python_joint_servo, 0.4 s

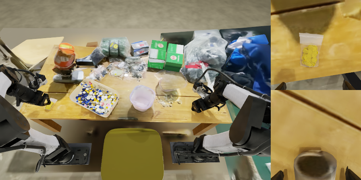R joints -22 84 44 -43 -8 -44, 238 -380 27, 18 8 -98, 38 -92 -1, 80. L joints 37 89 64 -60 9 49, 242 462 91, 17 -6 -98, -21 -98 2, 71. Camera -83 -3 714, 53 -2 -85, -2 -100 2
right.servo_j([-0.387, 1.460, 0.763, -0.750, -0.139, -0.763])
right.gripper.move(0.080)
left.servo_j([0.645, 1.551, 1.120, -1.050, 0.154, 0.856])
left.gripper.move(0.071)

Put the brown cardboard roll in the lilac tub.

right.servo_j([-0.366, 1.479, 0.741, -0.720, -0.135, -0.750])
right.gripper.move(0.000)
left.servo_j([0.667, 1.577, 1.187, -1.078, 0.167, 0.929])
left.gripper.move(0.073)
